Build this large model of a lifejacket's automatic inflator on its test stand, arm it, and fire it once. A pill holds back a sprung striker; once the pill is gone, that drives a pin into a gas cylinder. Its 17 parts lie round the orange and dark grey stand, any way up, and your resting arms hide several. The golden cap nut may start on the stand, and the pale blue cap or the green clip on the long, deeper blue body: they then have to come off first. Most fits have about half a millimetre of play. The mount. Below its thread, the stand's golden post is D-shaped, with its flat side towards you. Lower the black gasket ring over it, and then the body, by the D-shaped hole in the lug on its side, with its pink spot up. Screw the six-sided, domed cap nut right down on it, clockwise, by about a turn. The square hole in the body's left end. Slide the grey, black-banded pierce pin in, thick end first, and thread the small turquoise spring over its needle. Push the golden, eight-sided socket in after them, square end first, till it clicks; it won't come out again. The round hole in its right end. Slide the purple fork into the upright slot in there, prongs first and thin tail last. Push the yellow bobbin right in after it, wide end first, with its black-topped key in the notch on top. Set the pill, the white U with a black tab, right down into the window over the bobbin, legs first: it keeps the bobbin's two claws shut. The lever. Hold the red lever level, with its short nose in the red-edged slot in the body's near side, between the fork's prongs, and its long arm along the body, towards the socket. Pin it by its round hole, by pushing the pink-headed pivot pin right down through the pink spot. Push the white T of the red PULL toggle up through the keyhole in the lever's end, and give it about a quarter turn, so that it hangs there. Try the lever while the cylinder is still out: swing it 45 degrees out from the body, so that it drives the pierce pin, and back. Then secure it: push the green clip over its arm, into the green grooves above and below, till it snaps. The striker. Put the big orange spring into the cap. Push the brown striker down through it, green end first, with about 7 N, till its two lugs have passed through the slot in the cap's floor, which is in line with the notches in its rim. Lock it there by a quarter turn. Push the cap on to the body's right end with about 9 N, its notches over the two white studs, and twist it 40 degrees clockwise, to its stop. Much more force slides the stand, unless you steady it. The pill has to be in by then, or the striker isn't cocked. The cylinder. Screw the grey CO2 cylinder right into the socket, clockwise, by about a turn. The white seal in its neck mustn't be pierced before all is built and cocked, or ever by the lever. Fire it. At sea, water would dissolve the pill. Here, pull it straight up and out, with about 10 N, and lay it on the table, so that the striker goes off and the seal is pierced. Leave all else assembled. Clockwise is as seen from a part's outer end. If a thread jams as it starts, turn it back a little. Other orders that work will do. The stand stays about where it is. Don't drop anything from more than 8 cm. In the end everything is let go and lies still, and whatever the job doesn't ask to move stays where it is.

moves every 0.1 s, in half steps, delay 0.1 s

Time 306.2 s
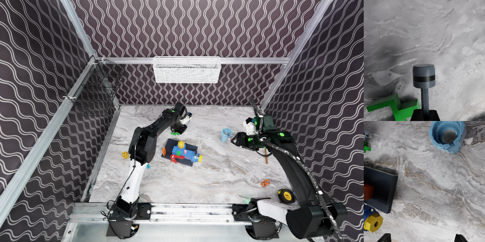C552 R572667350466585540592539495055 L497709395522595524569502428005

L447444460498550499496
L438440447498558499496
L431436443499560497496
L440438432499562497496
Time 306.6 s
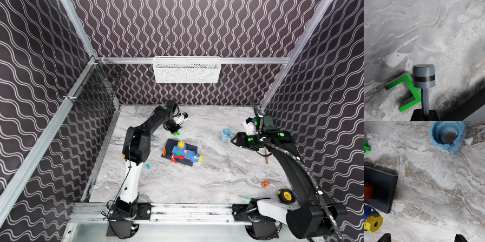C552 R572667350466585540592539495055 L488705393526595518552502414005

L450444424499564497496
L460450414498566496496
L463454409498566496496
L467458402496564495496
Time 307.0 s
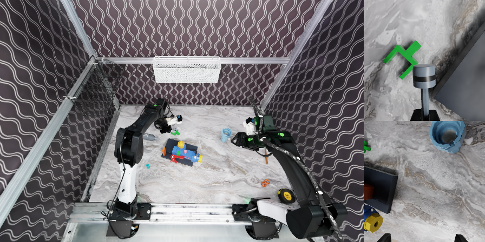C552 R572667350466585540592539495055 L478699386530595509522503402005

L468460396496564495496
L475462388496564495496
L481464387496562495496
L489470408494546494496
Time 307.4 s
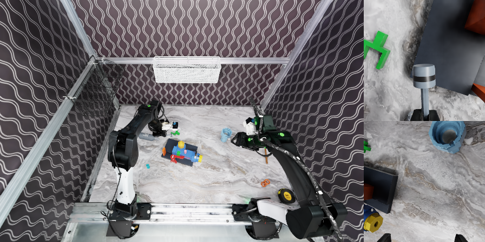C552 R572667350466585540592539495055 L473696374531595501493503400005

L497476415494540494496
L499482418494534494496
L501486415491532495496
L504482421492528493496
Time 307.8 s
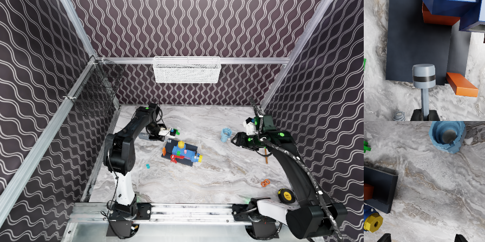C552 R572667350466585540592539495055 L471695366530595495475503403005

L506480439494520494496
L509488445492512493496
L514494453491508495496
L517500455491506495496
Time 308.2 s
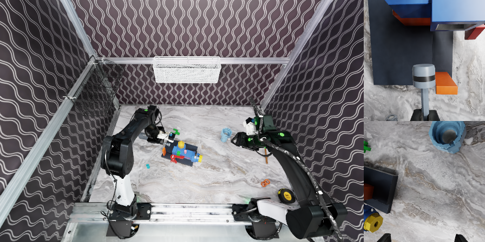C552 R572667350466585540592539495055 L471695363530595494469503405005

L519498460494504494496
L517500463495502492496
L516498465497502494496
L515492470497500494496
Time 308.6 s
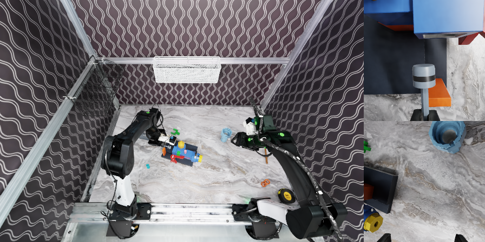C552 R572667350466585540592539495055 L472698360530595492467502406005

L514486471497500494496
L512482472497500494496
L510482471494500494496
L508484470494498494496
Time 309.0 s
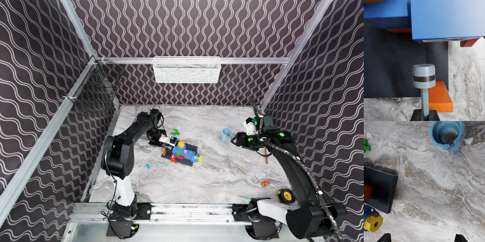C552 R572667350466585540592539495055 L473699361530595493466504406005

L508484470494498494496
L507486472493498496496
L505490480495500497496
L501498487494500499496
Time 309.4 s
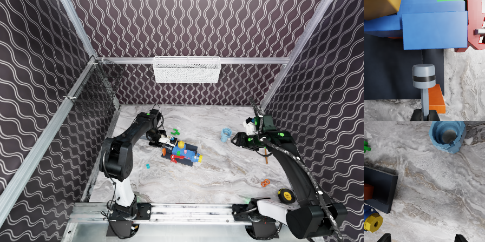C552 R572667350466585540592539495055 L474696358532594492466504406005

L499502490
L499502495
hold
hold
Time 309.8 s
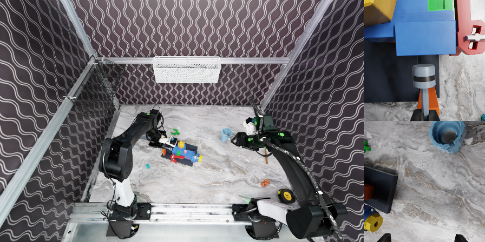C552 R572667350466585540592539495055 L474696357533594491466502406005

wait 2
L503502499
L509502496
L512502495
L515500495501500503496
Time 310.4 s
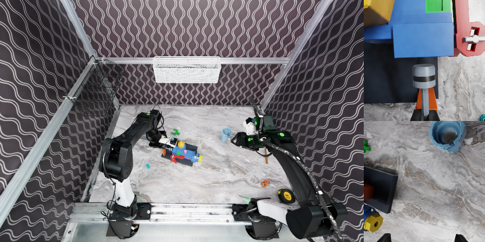C552 R572667350466585540592539495055 L475697356532594490466501406005

L515498497
L514498499
L513498501
L513498501502498504496
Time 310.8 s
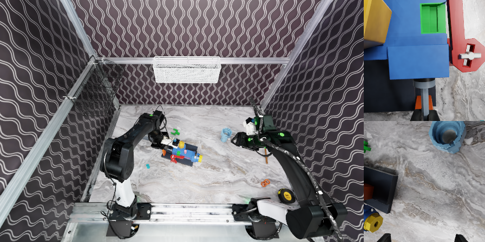C552 R572667350466585540592539495055 L478697354532594488466500406005

L511498502
L507498504
L500498507
L498498508
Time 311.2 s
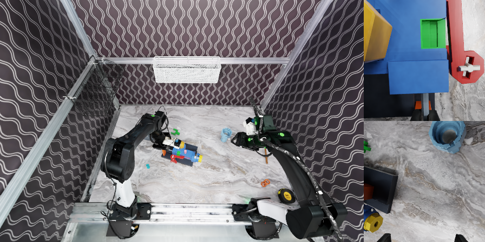C552 R572667350466585540592539495055 L480697354532594488467499406005

L498498508
L498498508
L498498508
L499498506
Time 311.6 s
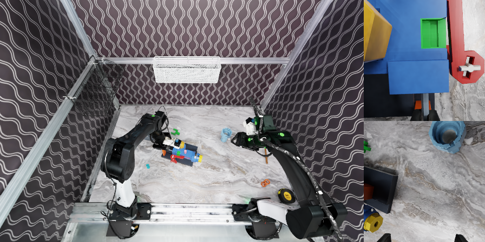C552 R572667350466585540592539495055 L479697354531594488467499406005

L500496507
L500496507
L500496507
L500498507
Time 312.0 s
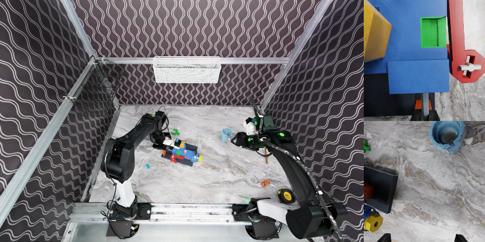C552 R572667350466585540592539495055 L479697354530595489467500406005

L501498505
L501498505
L500498504
hold
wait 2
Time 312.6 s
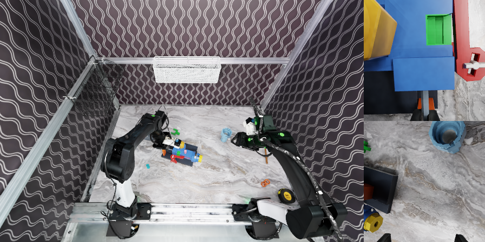C552 R572667350466585540592539495055 L479697355530595490467501406005

hold
L506498497499500497496
L513498494499500495496
L513498494
L516498493
L517498494500500493496
L521498492500500493496
L525498489500500493496
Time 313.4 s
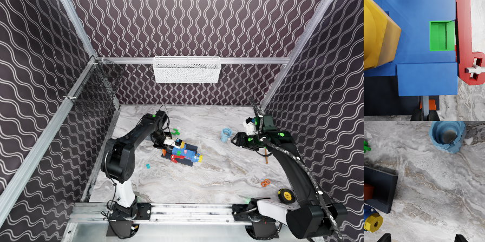C552 R572667350466585540592539495055 L481696355531595491467502406005

L523500488499500495496
L525500485496500495496
L530502481493502496496
L526502483494502494496
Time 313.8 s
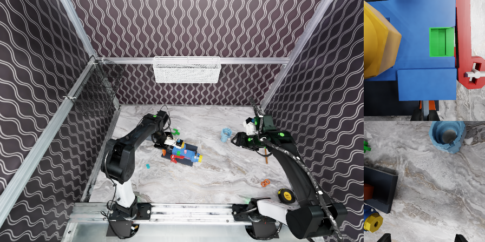C552 R572667350466585540592539495055 L481696354529595491467501406005

L519502491495500492496
L513502494497498494496
L512502495497498494496
L512502495497500494496
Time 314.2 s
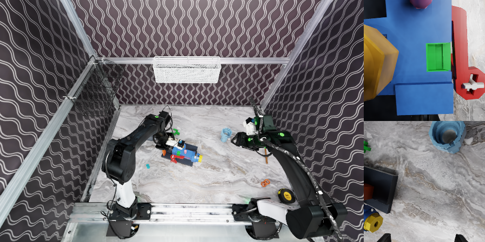C552 R572667350466585540592539495055 L483696354529595491467501406005

L512502495497500494496
L510502494497500494496
L511502493497500494496
L510502492496500495496
L506500494
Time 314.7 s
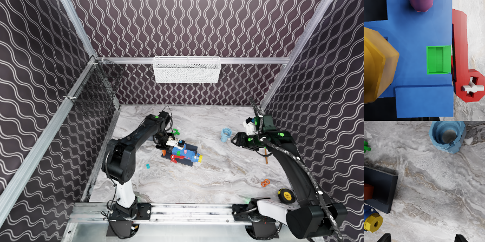C552 R572667350466585540592539495055 L484696353531595490467501406005

L504500498
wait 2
L503500499499500497514
L503500499499500497512
L483476497499496497509
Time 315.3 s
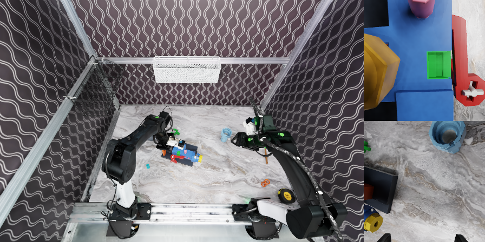C552 R572667350466585540592539495055 L486696353534593490467502406016

L455454494500492504500
L433460479500476500506
L416472465501464498506
L408500451498456499510
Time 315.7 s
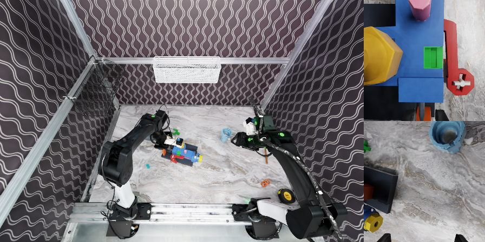C552 R572667350466585540592539495055 L480690350538592493476503403021

L412520453498454499507
L438522475499464502500
L438524480502464501507
L432526481503460499507
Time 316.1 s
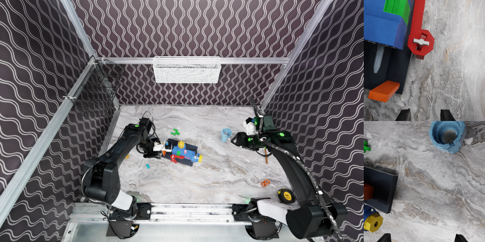C552 R572667350466585540592539495055 L469692343542591500496502400031

L441524482502468501500
L436526483502464501507
L435532485503462499507
L446532482500470500500
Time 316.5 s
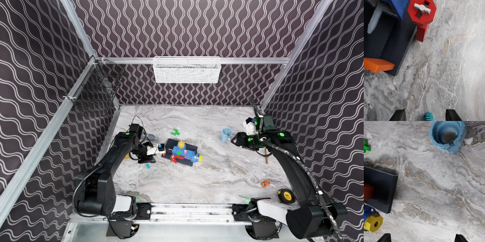C552 R572667350466585540592539495055 L462695339545589507512502401039

L444530485502468501500
L448528493503472502500
L447532487502470501500
L456524493501478503500
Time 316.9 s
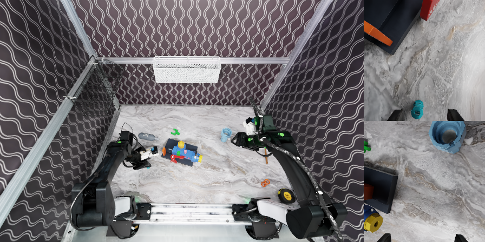C552 R572667350466585540592539495055 L453699335546587516531501405040

L464522498501482503500
L468522500501484503500
L465524496500484504500
L468522495500484504500
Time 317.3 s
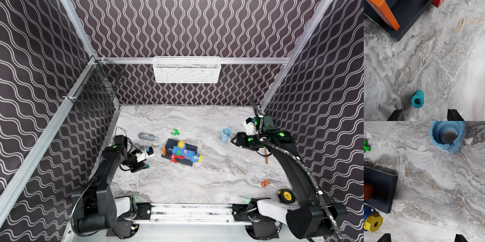C552 R572667350466585540592539495055 L450701334546586520539501408040

L470520496500486504500
L472520497498486503500
L472522497497488505500
L474520496497488505500
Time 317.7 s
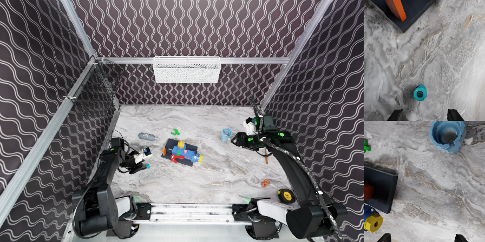C552 R572667350466585540592539495055 L447703334546585524544501410040

L478518494497492505500
L482516494496494507500
L484512495496496507500
L484512495496496507500
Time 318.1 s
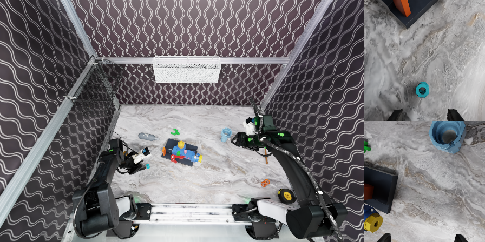C552 R572667350466585540592539495055 L446703334546585525546501411040

L485512494496496507500
L485512494496496507500
L487512495496498507500
L489510496498498508500
L490508497499498506500
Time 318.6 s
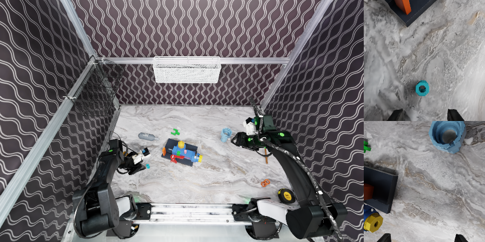C552 R572667350466585540592539495055 L445704334545586525547501412040

L492508498
L496504500
hold
hold
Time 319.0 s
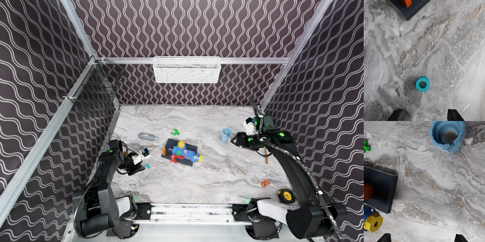C552 R572667350466585540592539495055 L444705333543587525548501412040

hold
hold
L510516506500506500500
L517530510500512500500
L520536514498512499500
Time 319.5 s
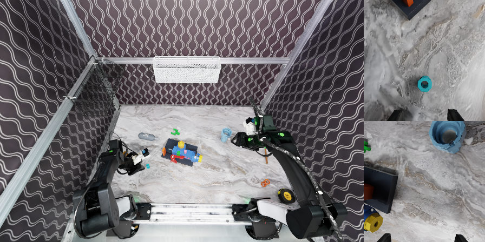C552 R572667350466585540592539495055 L445706334543587525546502411040

L518536513500510500500
L514530515502506501500
L512526514
L511524513
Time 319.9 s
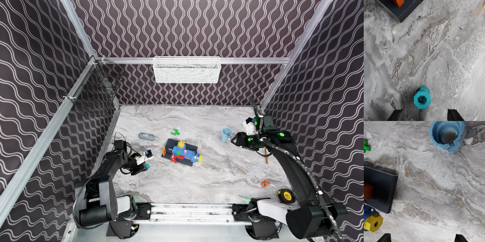C552 R572667350466585540592539495055 L447711335544587522542502409040

L508518510
L508516507
L508516507
L510520506
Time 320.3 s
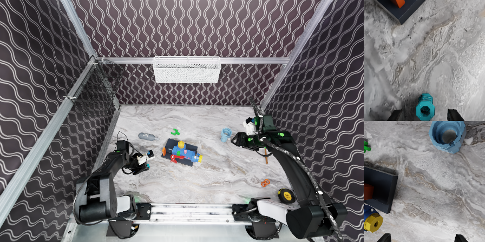C552 R572667350466585540592539495055 L448713336544587523542503409040

L509520505
L507514504
L503508502
L503506502
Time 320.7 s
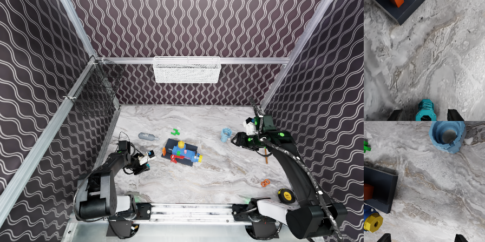C552 R572667350466585540592539495055 L449715337544587523543503410040

L503506499
L503506499
L504506498
L503504499
